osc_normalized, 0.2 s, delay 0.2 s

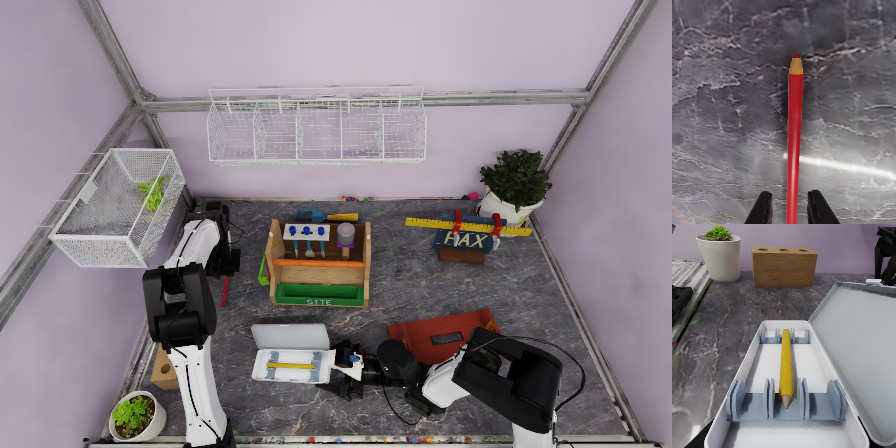R 182 102 59, 13 96 -25, 99 -12 7, 67. L 440 392 38, 2 16 -99, 11 -98 -15, 20. Camera -60 60 872, 64 1 -77, 0 -100 -2

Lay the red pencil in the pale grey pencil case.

[0.000, 0.000, 0.000, 0.000, 0.000, 0.000, -0.11, 0.000, 0.000, 0.000, 0.001, 0.004, -0.006, 0.56]
